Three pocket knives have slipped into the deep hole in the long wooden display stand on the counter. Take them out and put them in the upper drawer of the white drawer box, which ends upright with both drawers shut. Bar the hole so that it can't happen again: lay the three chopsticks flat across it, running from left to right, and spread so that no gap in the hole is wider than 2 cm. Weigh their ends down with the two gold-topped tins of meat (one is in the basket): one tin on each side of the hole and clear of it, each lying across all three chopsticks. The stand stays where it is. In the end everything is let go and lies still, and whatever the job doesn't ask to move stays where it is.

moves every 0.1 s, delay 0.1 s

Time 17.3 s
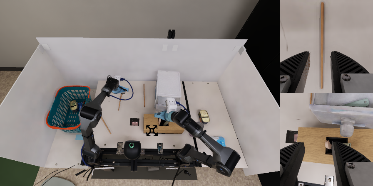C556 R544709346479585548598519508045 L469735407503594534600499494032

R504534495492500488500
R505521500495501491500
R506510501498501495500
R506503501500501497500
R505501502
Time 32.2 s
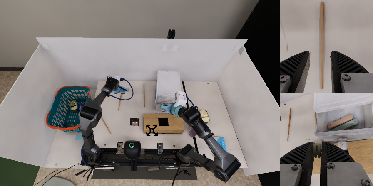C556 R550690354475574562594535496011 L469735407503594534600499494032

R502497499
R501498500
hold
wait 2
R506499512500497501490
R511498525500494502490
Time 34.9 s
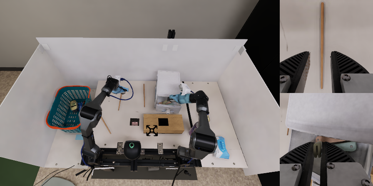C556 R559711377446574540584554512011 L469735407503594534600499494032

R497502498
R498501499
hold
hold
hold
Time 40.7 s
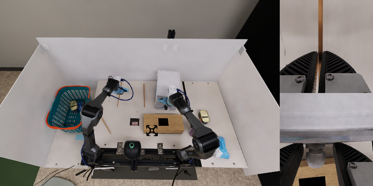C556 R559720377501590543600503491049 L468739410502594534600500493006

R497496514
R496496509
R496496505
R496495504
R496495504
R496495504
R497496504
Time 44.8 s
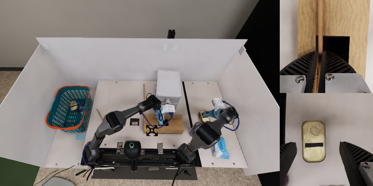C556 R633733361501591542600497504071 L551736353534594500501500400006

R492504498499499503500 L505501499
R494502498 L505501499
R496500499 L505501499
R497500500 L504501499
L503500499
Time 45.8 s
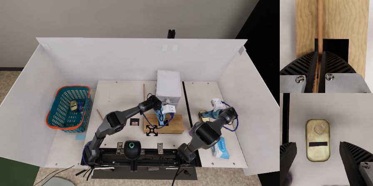C556 R631734361499591542600500504071 L552737353534594500501500400006

L500500500500500500514
L500500500500500500511
L499486501502499497507
L497472502503498494500
L477468511502486495515
L458469521500475498515
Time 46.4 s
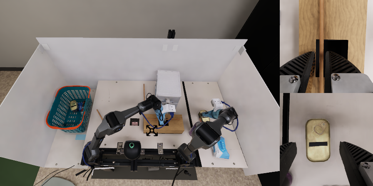C556 R631734361499591542600500504071 L552733353537593502502501400018

L441480531497465501509
L432489539496461504500
L431494542496459504500
L434496543497458503500
L443499547498458502500
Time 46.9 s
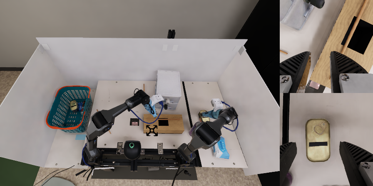C556 R631734361499591542600500504071 L531726365532594515546498411030

L452502552499458500500
L464506560500459498500
L474508567502459496500
L485512574503459494500
L491514578504459493500
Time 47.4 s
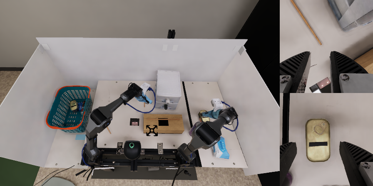C556 R631734361499591542600500504071 L517727387521593529587496450030

L494513573504463492500
L494512567504467492500
L493509551503474494500
L492507538502480496500
L491504521501487499500
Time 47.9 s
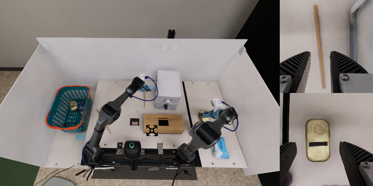C556 R631734361499591542600500504071 L517733414516589542599486492030

L491502510500493501500
L492500503500496502500
L492499502500497502500
L492500502
L492500501
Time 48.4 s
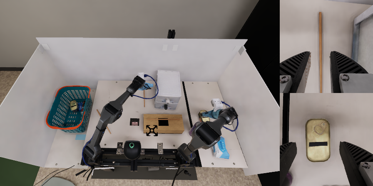C556 R631734361499591542600500504071 L516734418514589544599485499030

L494500501
L495500501
L497500500
hold
hold
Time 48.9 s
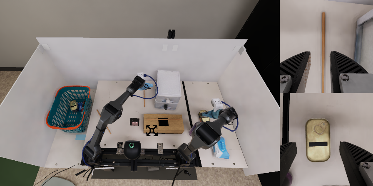C556 R631734361499591542600500504071 L515734418511589544599487501030

hold
L503513500499501500495
L506525500498501501495
L510540501496501501500
L512551501495500501500
L511547500496500501500
L510537499
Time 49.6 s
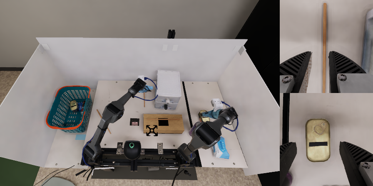C556 R631734361499591542600500504071 L516746418509591540599489502026

L509526499
L508521500
L506514500
L505508500
L504504500
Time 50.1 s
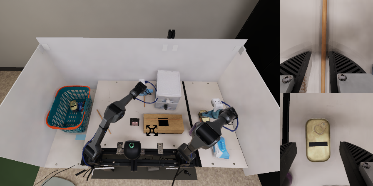C556 R631734361499591542600500504071 L517755418509592539599489502026

L504504499
L504504499
L504504499
L504504498500501500475
L503504498500501500475
L502504498499501500488
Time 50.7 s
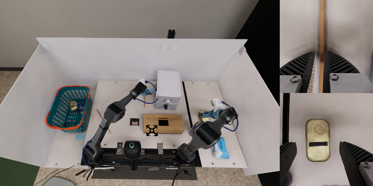C556 R631734361499591542600500504071 L518755419510591540599489502009

L500503498
L499503498
L499503498
L497491498500500500496
L493479498
L490465498501500499496
L488451499503500498496
L490448501504500497496
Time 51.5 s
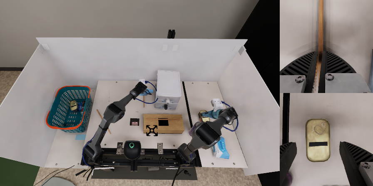C556 R631734361499591542600500504071 L517753417509592539599489501006

L490453503504500497496
L492468503503500498496
L494477503
L497481503503500499496
L497482503
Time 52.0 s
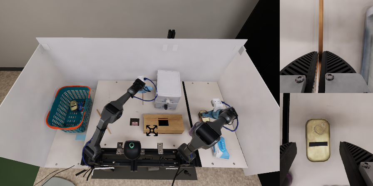C556 R631734361499591542600500504071 L515744417511591540599488501006

L497483503
L497483504
L498485503
L499489503
L499494502
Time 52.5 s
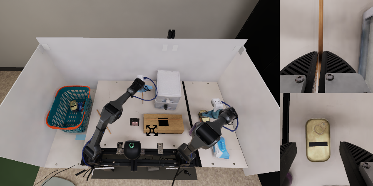C556 R631734361499591542600500504071 L515740417512590542599487500006

L499498502
hold
hold
hold
hold
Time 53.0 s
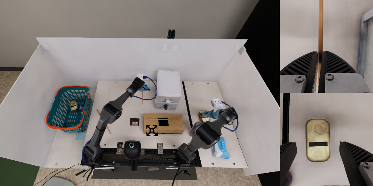C556 R631734361499591542600500504071 L515739418512590542599487500006

hold
L498498486499502500496
L496495473499504501496
L493489453498507501496
L494484439499510501496
L496483429499515501496
L498484425499518500496
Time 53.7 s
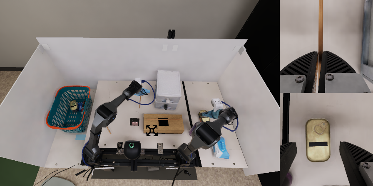C556 R631734361499591542600500504071 L510735402512591539599490494006

L502488423499525500496
L505491422499530500496
L510495423500535500496
L513497425500538500496
L522498434500539499496
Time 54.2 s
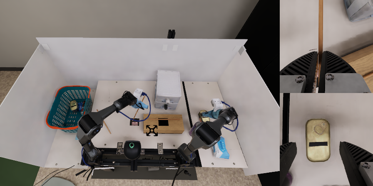C556 R631734361499591542600500504071 L509729371524592531590491457006

L529499442500540499496
L541499455500540498496
L549500463500540499496
L558501472500540499496
L563504477500540500496
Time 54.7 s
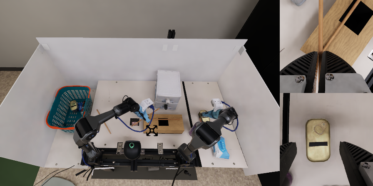C556 R631734361499591542600500504071 L523726352538591514553491416006

L564506479500539499496
L563507479500538499496
L552517482499529500496
L541527484498519502496
L524531488497510503496
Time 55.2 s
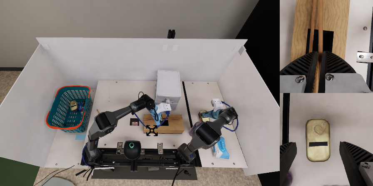C556 R631734361499591542600500504071 L548728347542591496506493400006

L513530491497504503496
L506520493497502502496
L505511495
L504507495
L504505495
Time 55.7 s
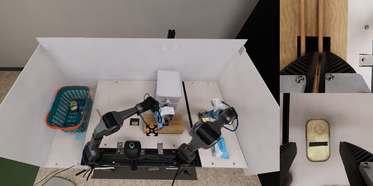C556 R631734361499591542600500504071 L551735345539592492500491400006

L504505496
L504505496
L504504496
L503503497
L502502498
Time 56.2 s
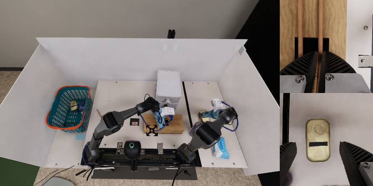C556 R631734361499591542600500504071 L552736345539592491500490401006

hold
hold
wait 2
L500501500500500500514
L500501500500500500511
L497486500501498498507
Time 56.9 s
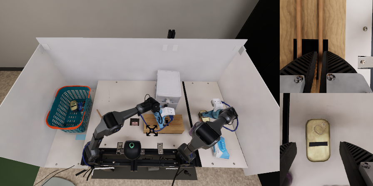C556 R631734361499591542600500504071 L552737344539591490500489401012

L495470500502497496500
L472467502500485498515
L450469504497473501515
L432481507495464505509
L425490511495459506500
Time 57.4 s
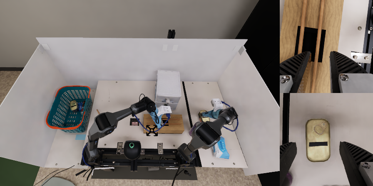C556 R631734361499591542600500504071 L544728343541591495516488402029

L423493512496457505500
L423494512497457505500
L423494512498457504500
L423495512499457503500
L422498512500456503500
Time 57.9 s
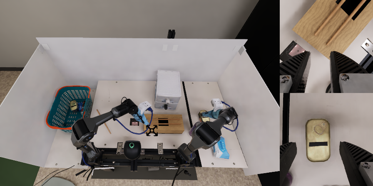C556 R631734361499591542600500504071 L510726345530595512572486432029

L422501512501456503500
L422505513501456503500
L421508513502457504500
L420510512502457504500
L419512511503457505500
